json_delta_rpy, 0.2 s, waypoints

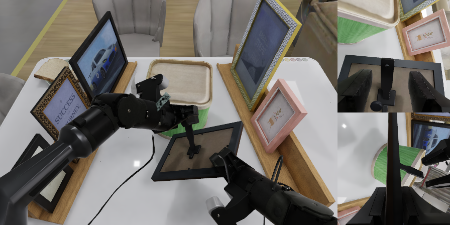R 286 -101 217, 76 40 -52, 29 51 81, 15. L 391 -24 237, 45 -57 -68, -21 -81 55, 43. Camera 3 6 706, 67 1 -75, 0 -100 -1

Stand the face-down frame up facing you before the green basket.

{"right": {"position": {"x": 0.0, "y": 5.5, "z": 8.2}, "rotation": {"roll": 1.3, "pitch": -1.1, "yaw": 1.2}, "grip": 0.00}, "left": {"position": {"x": -1.0, "y": 0.7, "z": -6.9}, "rotation": {"roll": 0.8, "pitch": 1.0, "yaw": -0.2}, "grip": 0.53}}
